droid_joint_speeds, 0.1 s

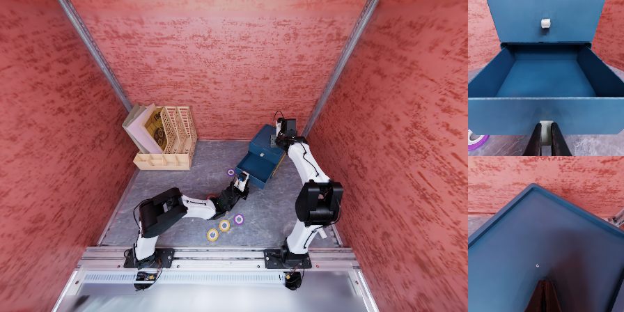R joints 0 105 96 -32 -2 0, 523 -295 235, 75 2 -66, 3 -100 0, 0. L joints -61 119 60 47 -25 -5, 333 -135 120, 81 -55 -20, -57 -82 0, 8. Camera -53 -61 797, 63 0 -77, 0 -100 1

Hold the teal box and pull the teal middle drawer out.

[-0.01, 0.00, 0.00, -0.01, -0.01, 0.01, 1.00, 0.00, 0.02, 0.01, 0.02, -0.01, 0.01, 1.00]
